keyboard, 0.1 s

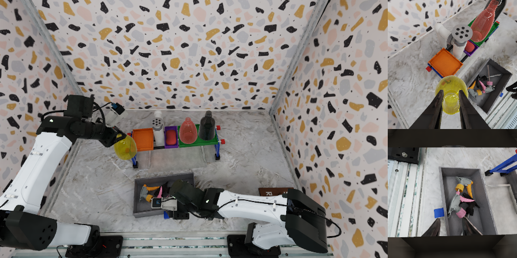R -85 765 252, -63 75 20, -1 -27 96, 42. L -272 581 458, 42 76 49, 76 1 -65, 26. Camera 873, 1 77 64, 100 -1 0

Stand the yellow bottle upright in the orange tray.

R> s1 e2 j1 z14 L> d5 w7 e1 x12
